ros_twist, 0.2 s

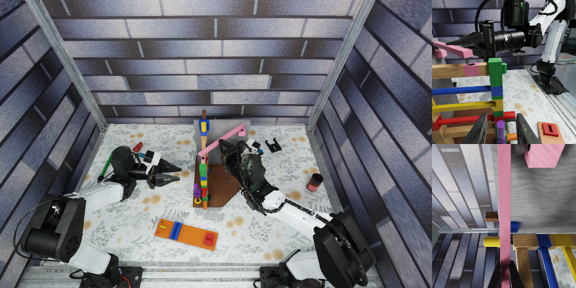R 377 -73 281, 89 46 1, 0 1 -100, 10. L 281 82 228, -8 -100 -1, -100 8 -5, 33. Camera -122 -53 875, 64 0 -77, 0 -100 0

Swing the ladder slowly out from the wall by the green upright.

right_twist: {linear: {x: -0.002, y: -0.006, z: -0.001}, angular: {x: 0.00, y: 0.00, z: 0.00}}
right_gripper: {position: 0.000}
left_twist: {linear: {x: 0.003, y: 0.000, z: 0.000}, angular: {x: 0.00, y: 0.00, z: 0.00}}
left_gripper: {position: 0.033}
